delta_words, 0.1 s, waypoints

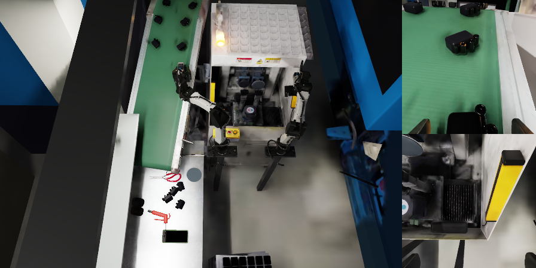R 613 1633 1183, 1 88 48, 100 -2 1, 94. L -100 1572 1323, 4 5 100, 100 -5 -4, 72. Camera 1954, 1 88 47, 100 -1 0

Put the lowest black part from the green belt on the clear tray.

L down 13 away 4 tipnear 1 ccw 2 tipright 1 close 1
